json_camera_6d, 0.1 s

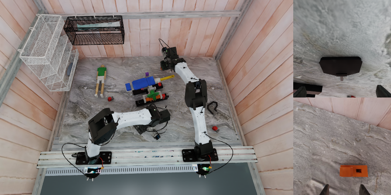R 128 -240 1148, -24 -17 96, 94 -31 18, 38. L -21 158 963, -25 20 95, -74 59 -32, 88. Camera 966, -1 -49 -87
{"right": {"position": [0.128, -0.240, 1.148], "rotation": [-0.262, -0.936, -0.234, 0.936, -0.306, 0.175], "gripper": 0.038}, "left": {"position": [-0.021, 0.158, 0.963], "rotation": [0.620, 0.785, -0.004, -0.744, 0.586, -0.322], "gripper": 0.088}}

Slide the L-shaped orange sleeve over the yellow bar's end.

{"right": {"position": [0.123, -0.233, 1.179], "rotation": [-0.243, -0.947, -0.211, 0.939, -0.284, 0.196], "gripper": 0.039}, "left": {"position": [-0.031, 0.161, 0.990], "rotation": [0.606, 0.795, 0.032, -0.737, 0.576, -0.354], "gripper": 0.088}}
